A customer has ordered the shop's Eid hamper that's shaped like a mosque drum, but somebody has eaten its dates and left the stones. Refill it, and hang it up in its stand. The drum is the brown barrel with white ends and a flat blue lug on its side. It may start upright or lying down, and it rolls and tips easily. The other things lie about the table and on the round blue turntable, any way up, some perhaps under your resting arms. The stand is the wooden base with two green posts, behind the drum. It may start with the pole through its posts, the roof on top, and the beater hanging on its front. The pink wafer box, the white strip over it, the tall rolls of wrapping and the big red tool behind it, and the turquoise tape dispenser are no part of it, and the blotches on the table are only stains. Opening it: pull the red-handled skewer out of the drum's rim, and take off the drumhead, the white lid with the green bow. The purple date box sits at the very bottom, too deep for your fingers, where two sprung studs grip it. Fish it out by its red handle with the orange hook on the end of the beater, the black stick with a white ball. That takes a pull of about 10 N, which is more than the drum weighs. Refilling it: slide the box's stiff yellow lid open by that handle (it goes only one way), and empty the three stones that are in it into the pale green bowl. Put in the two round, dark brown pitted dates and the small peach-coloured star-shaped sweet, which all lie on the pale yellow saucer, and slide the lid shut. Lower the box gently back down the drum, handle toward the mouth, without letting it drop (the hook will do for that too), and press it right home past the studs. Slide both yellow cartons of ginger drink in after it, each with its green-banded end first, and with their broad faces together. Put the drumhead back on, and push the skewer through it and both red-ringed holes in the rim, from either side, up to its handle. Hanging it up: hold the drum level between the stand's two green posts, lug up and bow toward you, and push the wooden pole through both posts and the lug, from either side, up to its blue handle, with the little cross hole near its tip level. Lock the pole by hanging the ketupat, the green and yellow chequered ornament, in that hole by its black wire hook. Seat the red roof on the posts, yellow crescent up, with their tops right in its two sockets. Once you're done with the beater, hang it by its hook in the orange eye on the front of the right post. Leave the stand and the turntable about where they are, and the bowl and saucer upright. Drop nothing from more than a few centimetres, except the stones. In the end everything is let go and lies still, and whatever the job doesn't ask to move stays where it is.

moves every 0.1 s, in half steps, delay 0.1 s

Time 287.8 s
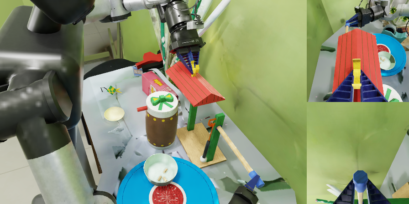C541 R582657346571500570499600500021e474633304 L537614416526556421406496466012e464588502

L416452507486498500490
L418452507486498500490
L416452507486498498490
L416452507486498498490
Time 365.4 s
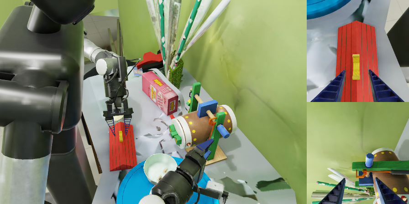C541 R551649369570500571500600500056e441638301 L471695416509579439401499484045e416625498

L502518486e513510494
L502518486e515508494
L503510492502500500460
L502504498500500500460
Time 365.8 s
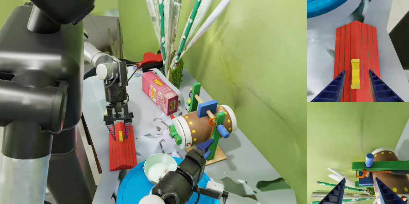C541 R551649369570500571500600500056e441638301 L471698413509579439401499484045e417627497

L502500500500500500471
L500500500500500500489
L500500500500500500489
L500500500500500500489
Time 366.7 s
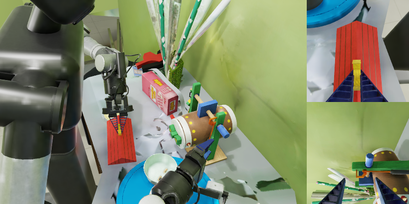C541 R551649369570500571500600500056e441638301 L471688413508579439401497483012e419624500

L526386504498502498490
L526384504497502495490
L525384506497502495490
L527386506499502496490
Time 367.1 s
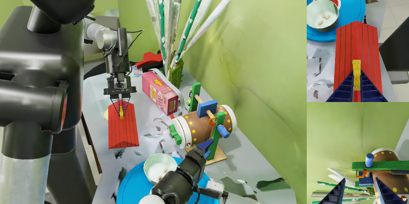C541 R551649369570500571500600500056e441638301 L475664414507577436401496485012e428616505

L527386506499502496490
L527386506497502495490
L529386507
L529386507496500497490
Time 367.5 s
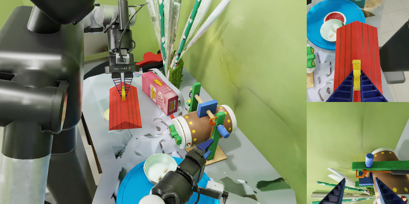C541 R551649369570500571500600500056e441638301 L479638415506575434401496486012e440604509

L530384505
L522432503
L512478502
hold
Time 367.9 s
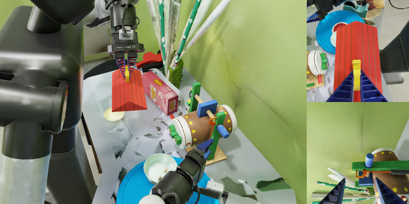C541 R551649369570500571500600500056e441638301 L483621415507574433401497487012e448596509

hold
L508496501e502500500
L524490500496498497490e509502495
L549484498492496497490e518506491
L572480495490494498490e530506487
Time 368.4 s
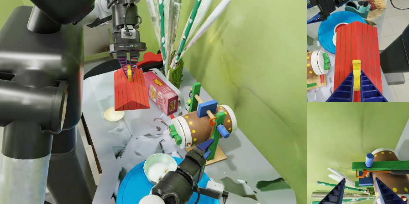C541 R551649369570500571500600500056e441638301 L487620415508573432401497486012e450596508

L590480496490492498490e540506480
L604482498490490496490e547506475
L611484500492490499490e553502470
L615490500494490501490e558498465
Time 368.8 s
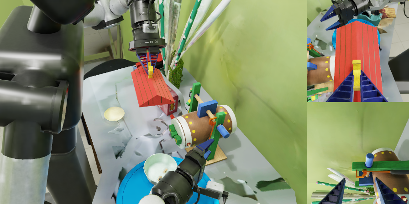C541 R551649369570500571500600500056e441638301 L506616415513568428402498480012e458597504

L618500499498490502490e561494461
L616510498502490502490e560490457
L609516499504490503490e558486455
L601524502508492503490e554482452
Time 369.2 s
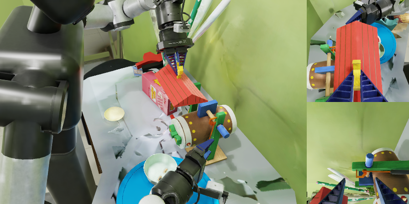C541 R551649369570500571500600500056e441638301 L529617415518568429404497473012e470596496

L591528502510492504490e550478451
L581528503512492502490e544478452
L568528505514494502490e539478456
L556526507514496502490e533478459
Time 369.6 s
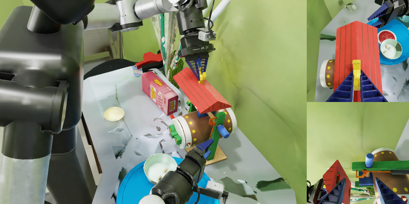C541 R551649369570500571500600500056e441638301 L546622416520573434405498469012e479592487

L543520507512496502490e526480466
L530514505508498501490e518484475
L518508503506498501490e510490485
L508502501e505496493
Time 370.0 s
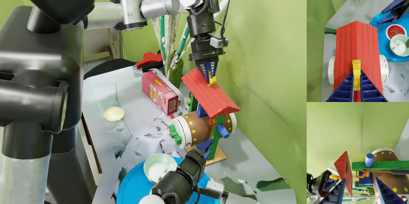C541 R551649369570500571500600500056e441638301 L555627417520578441406499466012e484589480

hold
hold
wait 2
L501504496498500498490
L499510496
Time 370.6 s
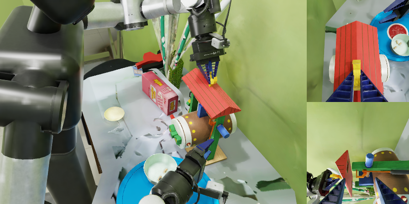C541 R551649369570500571500600500056e441638301 L556627417521579442406499466012e485588479

L496516499500502498490
L500510502
L500510502
L500510500
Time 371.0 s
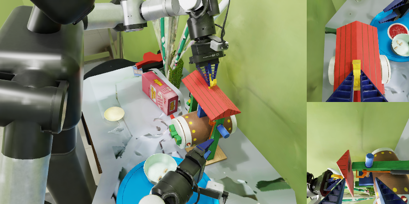C541 R551649369570500571500600500056e441638301 L556629417521578442406501466012e484590480

L498514500
L500512500
L498508500
L500508500
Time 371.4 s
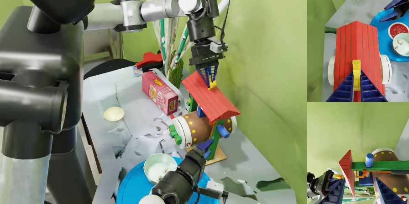C541 R551649369570500571500600500056e441638301 L556631417522579442406501466012e484590480

L500510500
L500510502
L498510500
L500510500
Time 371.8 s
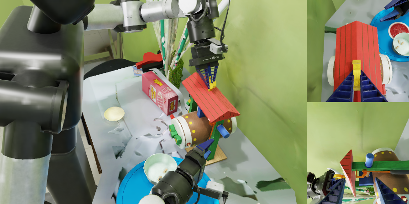C541 R551649369570500571500600500056e441638301 L556632417522578442406501466012e484591480

L498508500
L500508500
L500510500
L500512500
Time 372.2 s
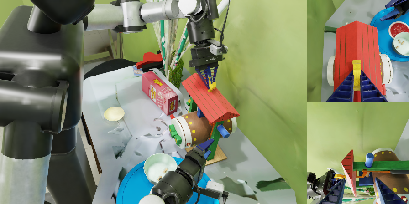C541 R551649369570500571500600500056e441638301 L556633417522579442406501466012e484592480

L500512500
L498514500
L498508500
L498506500
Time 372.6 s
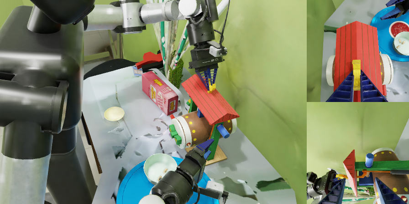C541 R551649369570500571500600500056e441638301 L556634417522579442406501466012e483592480

hold
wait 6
L500504500500500500535
L500504500500500500535
L498504500500500500527
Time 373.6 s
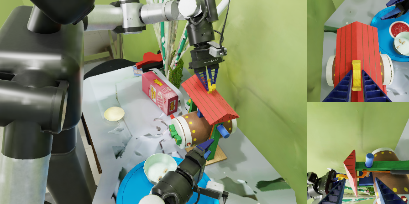C541 R551649369570500571500600500056e441638301 L556634417522578442406501466030e483592481

L498502500500500500507
L500502502
L499502504
L499502504
L496480512
L493460521
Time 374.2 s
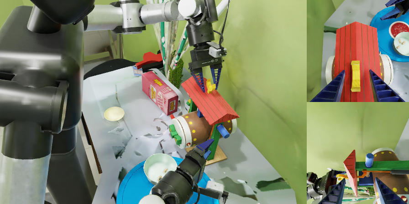C541 R551649369570500571500600500056e441638301 L555634417522578442406501466046e483592481

L494446525
L492446525
L492446525
L492446523
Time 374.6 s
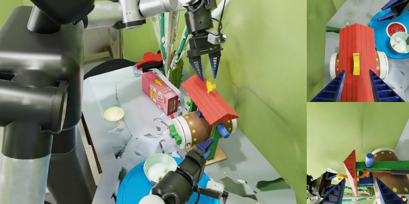C541 R551649369570500571500600500056e441638301 L553624421521578442406501466046e482588483

L496468515
L499488506
hold
hold
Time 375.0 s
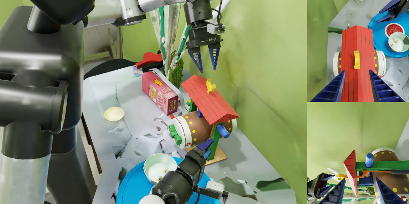C541 R551649369570500571500600500056e441638301 L553619424522578442406501466046e482585484

R509504507500496500460
R518508515500492500460
R521508518500492500460
R521510518500492500477
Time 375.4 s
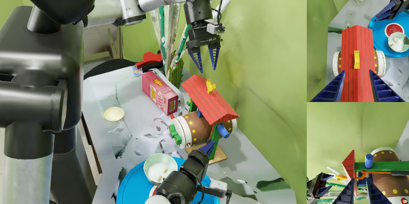C541 R554650371568500574500600500015e445639301 L553619424522578442406501466046e482585484

R521510518498490500493
R516508513500494500500
R516508513500494500500
R518510517500492500500
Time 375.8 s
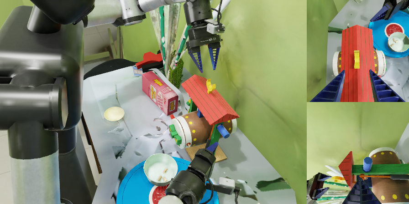C541 R558652374564500577500600500000e453639303 L553619424522578442406501466046e482585484

R520508517500492500500
R518510515500492500500
R516508515500492500500
R516506513500494500500
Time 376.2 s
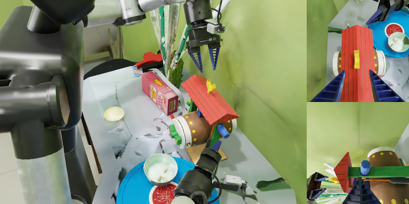C541 R561654377559500581500600500000e459639305 L553619424522578442406501466046e482585484

R513506510
R511506510500496500500
R508504511500494502500
R511504510
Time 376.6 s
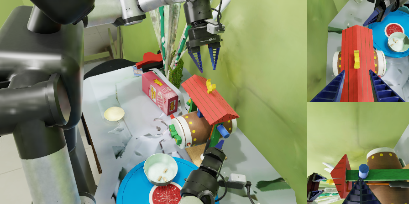C541 R563655379557500582501600500000e464639306 L553619424522578442406501466046e482585484

R509504507500496500500
R507504507
R507504507502496500500
R507504509
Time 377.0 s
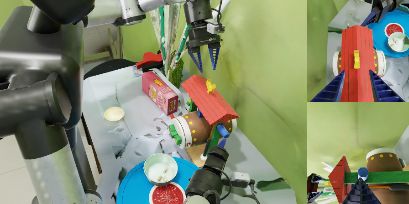C541 R566656380554500584500600500000e468638308 L553619424522578442406501466046e482585484

R507504507500496500500
R507504507
R507504507
R507502507500496500500
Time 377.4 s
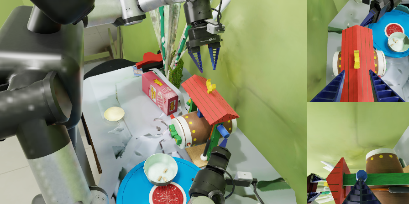C541 R567656382552500585500600500000e471637310 L553619424522578442406501466046e482585484

R505504507
R507504507
R507504507500496500500
R505502507
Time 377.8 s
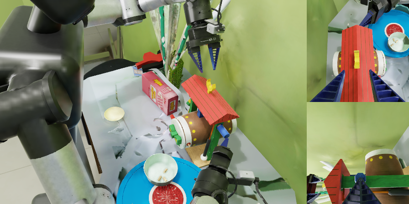C541 R568657383550500586500600500000e474637311 L553619424522578442406501466046e482585484

R504500503
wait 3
R499500506
R496500510
R497500508
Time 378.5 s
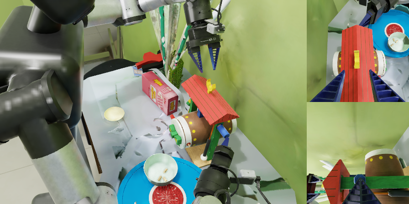C541 R569657384549500587501600500000e476636312 L553619424522578442406501466046e482585484

R497502506
R497502508
R497502508
R494502511
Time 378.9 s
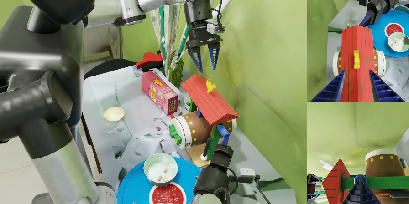C541 R569657385550500587501600500000e475637312 L553619424522578442406501466046e482585484

R494502513
R492502511
R493502509
R493502507
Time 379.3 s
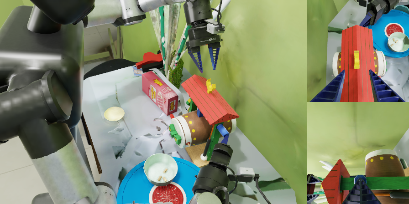C541 R569657385550500586501600500000e475637312 L553619424522578442406501466046e482585484

R493502507
R493502507
R493502507
R493502507
R493502507
R493502507
R496498497
R500496486
R505494483
R504494476500500500540
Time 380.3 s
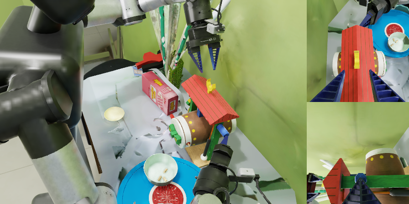C541 R568657385549500587500600500000e475637312 L553619424522578442406501466046e482585484

R496494473500500500540
R493494468500502502540
R493494470502500500522
R497496481500500500509
